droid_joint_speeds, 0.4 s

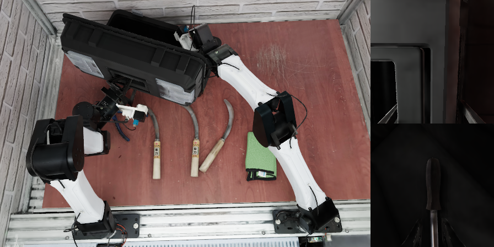R joints 30 156 142 -35 -18 9, 554 71 52, 37 58 -73, 53 -77 -34, 26. L joints 5 116 34 86 45 88, 431 220 146, 77 -64 5, 4 -3 -100, 68. Camera 10 50 915, 33 1 -94, -3 -100 -2

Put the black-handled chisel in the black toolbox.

[0.00, -0.01, -0.02, 0.00, 0.01, 0.00, 0.71, 0.00, 0.00, 0.00, 0.00, 0.00, 0.00, 0.64]
